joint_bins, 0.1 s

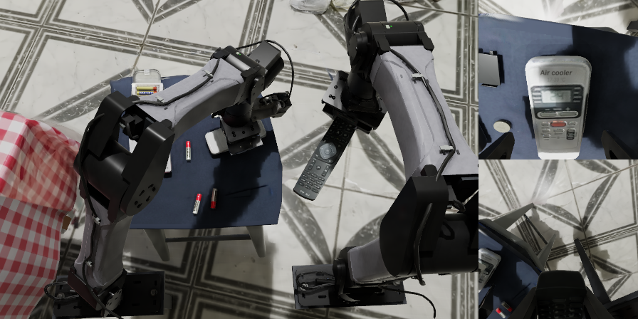R joints 0 89 77 -73 4 34, 286 -234 137, 6 -5 -100, -56 -83 0, 42. L joints -40 123 95 -61 -4 31, 323 -23 24, 5 6 -100, -95 -32 -7, 86. Camera -43 -28 814, 36 0 -93, -4 -100 -1

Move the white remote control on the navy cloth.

128 128 128 128 128 128 61 128 129 127 130 128 128 239
